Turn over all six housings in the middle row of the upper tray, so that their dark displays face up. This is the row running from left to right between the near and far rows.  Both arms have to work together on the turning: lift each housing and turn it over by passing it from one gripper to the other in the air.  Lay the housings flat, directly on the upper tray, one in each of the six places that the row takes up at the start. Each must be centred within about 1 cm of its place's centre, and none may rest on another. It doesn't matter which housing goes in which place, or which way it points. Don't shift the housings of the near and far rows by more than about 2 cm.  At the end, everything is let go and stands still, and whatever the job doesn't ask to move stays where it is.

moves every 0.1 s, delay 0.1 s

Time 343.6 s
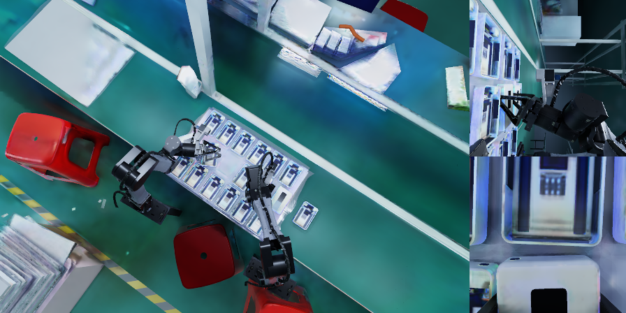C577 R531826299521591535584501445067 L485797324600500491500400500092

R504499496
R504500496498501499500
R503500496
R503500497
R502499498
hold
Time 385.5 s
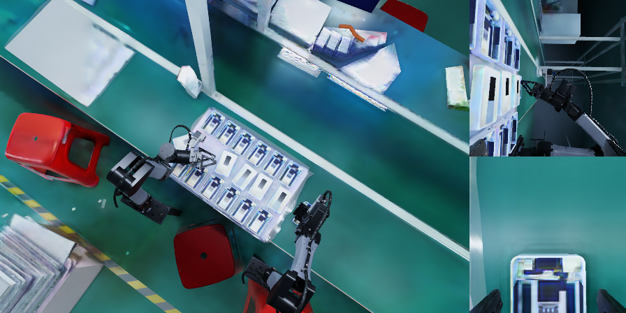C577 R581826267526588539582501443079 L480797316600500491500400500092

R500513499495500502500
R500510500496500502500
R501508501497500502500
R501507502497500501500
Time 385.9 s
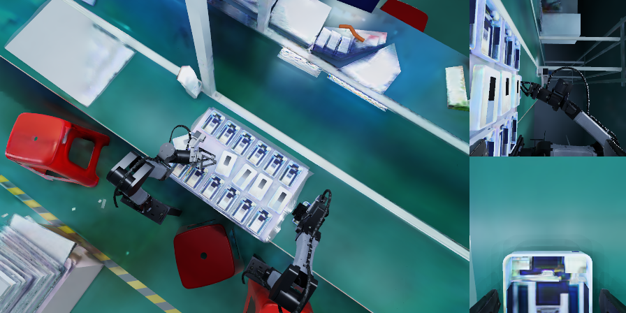C577 R580830266523591535582501443080 L480797316600500491500400500092

R502505503
R503502504
R503499504
R503498505
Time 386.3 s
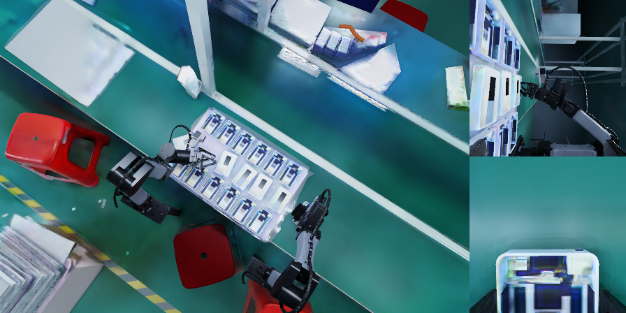C577 R580833266522592533582501443080 L480797316600500491500400500092

R503498504
R503498504
R503498503
R502499501
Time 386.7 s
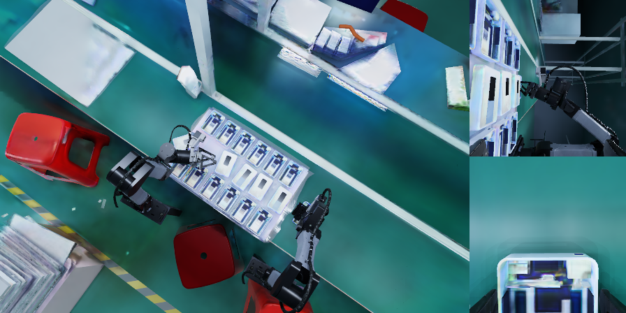C577 R580832267522592533582501443080 L480797316600500491500400500092

hold
hold
hold
R499500499499500501480
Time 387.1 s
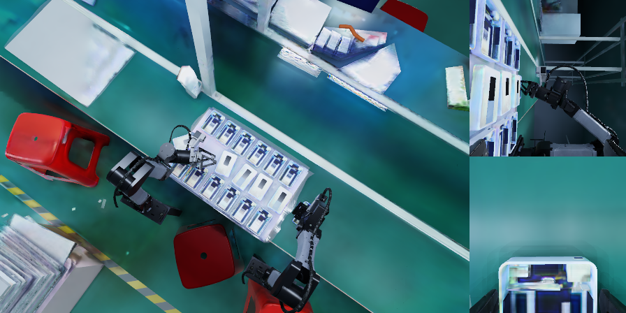C577 R581832267522591534582501443080 L480797316600500491500400500092

R500500499499500501480
R500490500502500499489
R499480499506499497494
R499468500510499494494
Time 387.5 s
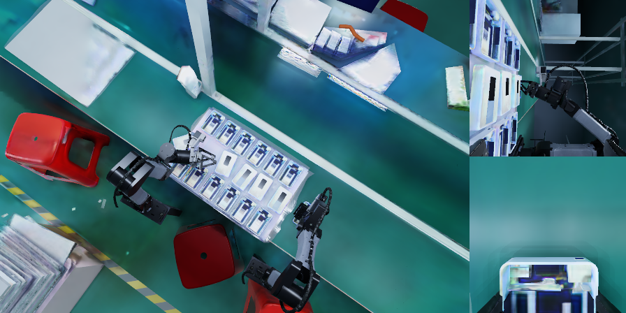C577 R581832267522591534582501443067 L480797316600500491500400500092

R499459500513499493494
R493468501512499502504
R487479503511499512500
R475486509511498521500 L501500500
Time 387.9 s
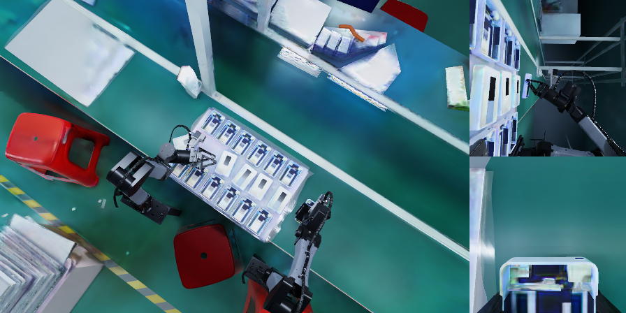C577 R581820269527585545583503444067 L480797316600500491500400500093

R465482518513497525500 L503500499
R459476526515497525500 L508500496
R456474528515497525500 L512500494
R462478523513498521500 L512500494
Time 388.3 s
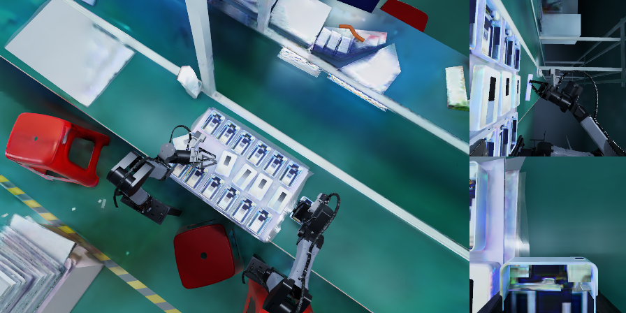C577 R574817273509584553581525447067 L481798316600500491500400500093

R462477522513498521500 L515499495
R461475523513498522500 L517498495
R466475522512498519500 L517497496
R465472525514498520500 L518496496
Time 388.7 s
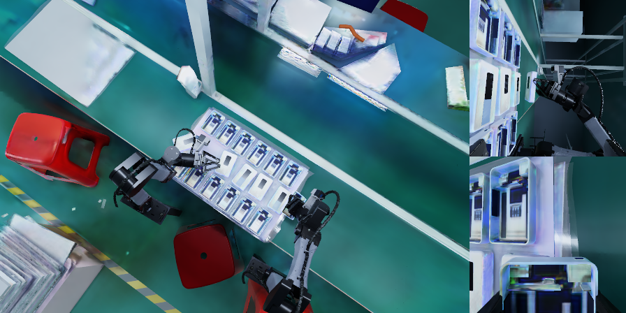C577 R563814278492580560575545451067 L485798312599501490501400501093

R465471527515499521500 L519497497
R469473525514499518500 L517497497
R467472526514498519500 L518498497
R465472527515498521500 L519497497
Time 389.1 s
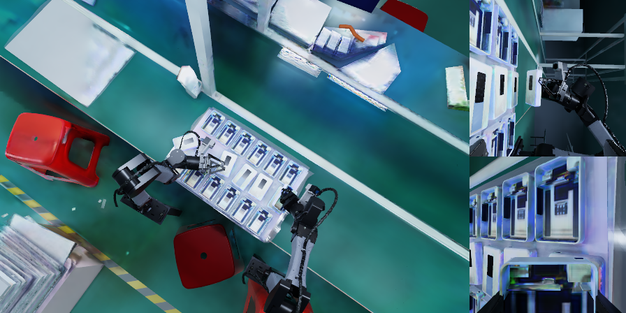C577 R554809284478571567566561456067 L490798310599500490500400500093

R468476523513498518500 L518497497
R466477523513498520500 L518498496
R464479523513498522500 L519499496
R468483519511498519500 L517499496
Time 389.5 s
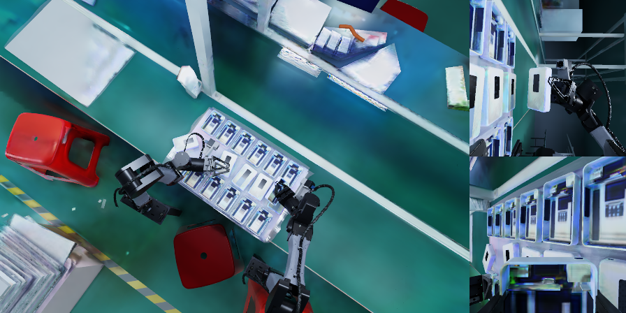C577 R546803292467559574555575465067 L495798307599500490500400499093

R466481521512497520500 L519499496
R465478524514497522500 L520499496
R470481520512497519500 L518499496
R470483519513497521500 L519499495
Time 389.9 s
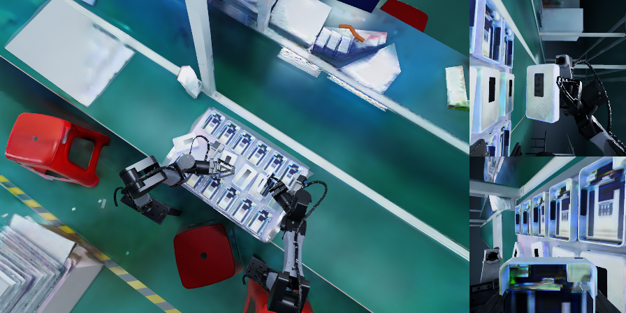C577 R536801298457546578541587472067 L500798305599500490500400499093

R470482520516498522500 L521498494
R473483517518497525500 L524499492
R477481512519496527500 L524499491
R488474507520497525500 L519499495
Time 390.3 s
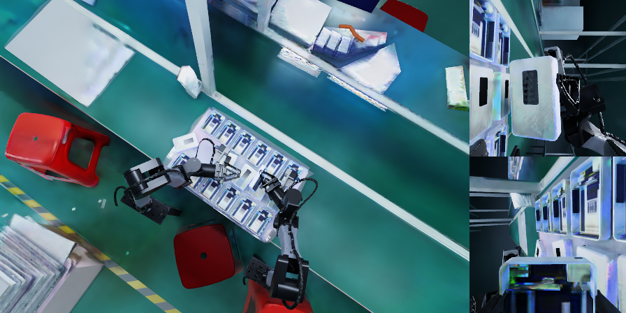C577 R528804303448530580522595478067 L506798301599500490500400499093

R492468503522496523500 L515499498
R495467500519497515500 L517499497
R495470497515497509500 L520499494
R495473495512497504500 L517499494
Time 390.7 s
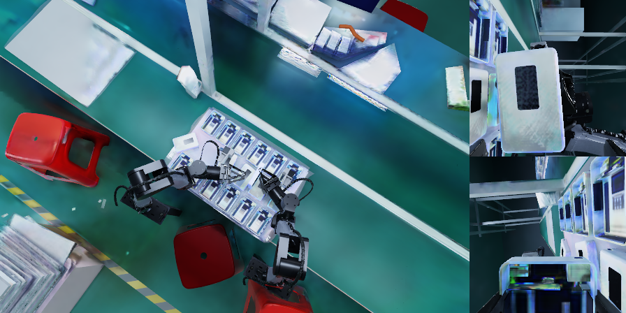C577 R526803306444510582502599489067 L510798299600500491500400499093

R496481495508497502500 L515499495
R497488494505498501500 L513499497
R497491495504498501500 L514499496
R497493495503498501500 L513499496
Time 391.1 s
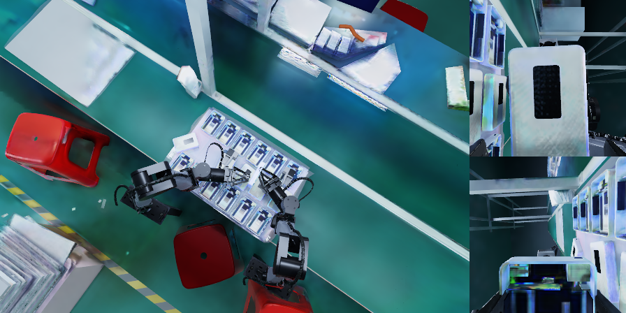C577 R525798306443504582499600495067 L514798297600500491500400499093

R498494497 L512499496
R499496498 L512499496
R500498499 L512499496
L511499496
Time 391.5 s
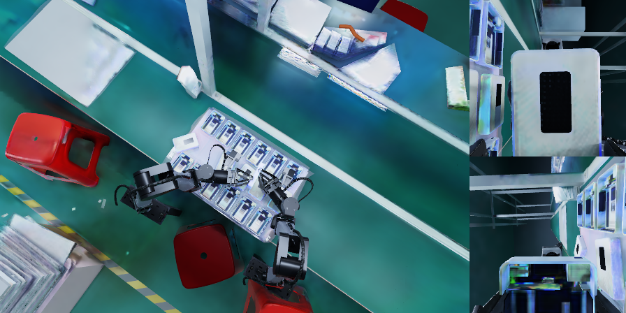C577 R525797305442501581498600497067 L517798296600501491500400499093

L508499498
L506499499
L505498499
L505498499
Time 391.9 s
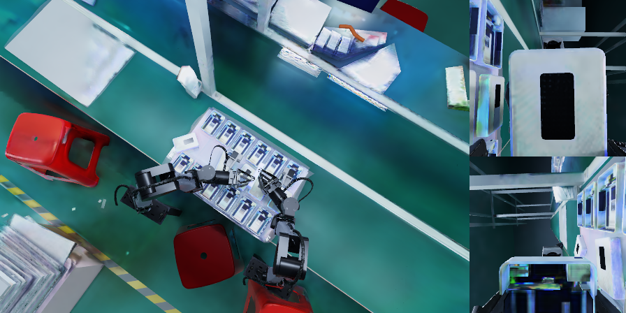C577 R525797305442501581498600497067 L518799295600501491501400499093

L505498499
L505498499
L504498499
hold
